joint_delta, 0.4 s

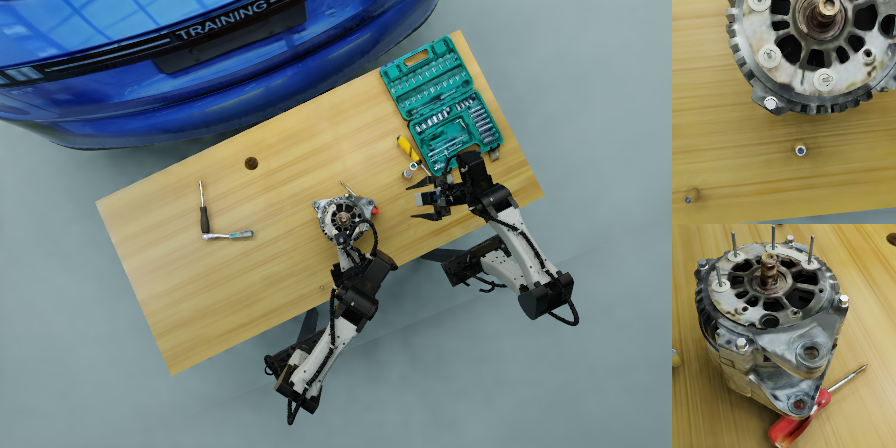R joints -2 67 52 -46 -56 -59, 256 -180 218, 30 82 -49, 95 -32 4, 70. L joints -61 93 100 -82 -16 -51, 198 46 252, 36 -7 -93, -15 -99 2, 36. Camera 264 58 1376, 3 -2 -100, -47 -88 1

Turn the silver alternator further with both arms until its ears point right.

R485451480469479525501 L515455466516484563501
